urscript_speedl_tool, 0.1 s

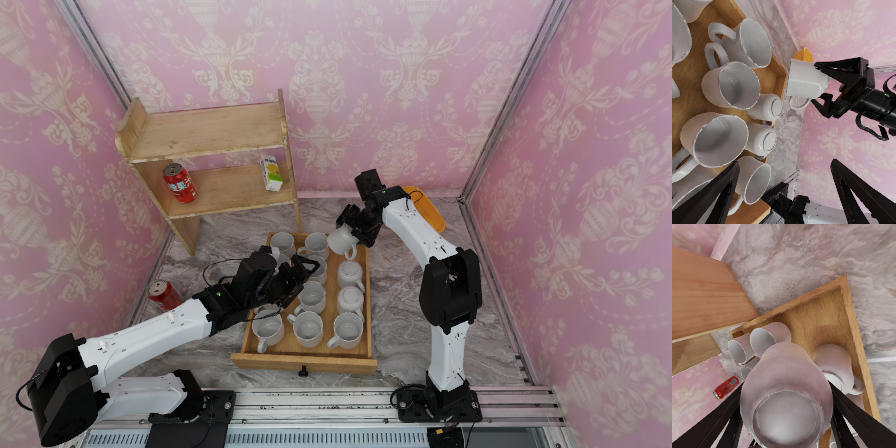R 35 710 545, -41 87 26, 78 48 -39, 76. L -79 687 387, 64 52 57, 50 -84 20, 94. Camera 890, 0 77 63, 100 1 0

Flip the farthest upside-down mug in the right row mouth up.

speedl(in_tool([-0.032, 0.004, -0.016, 0.51, -0.23, 0.34]), a=5) # right
rq_move(87) # right
speedl(in_tool([0.037, -0.006, 0.031, -0.40, 0.02, -0.27]), a=5) # left
rq_move(1) # left
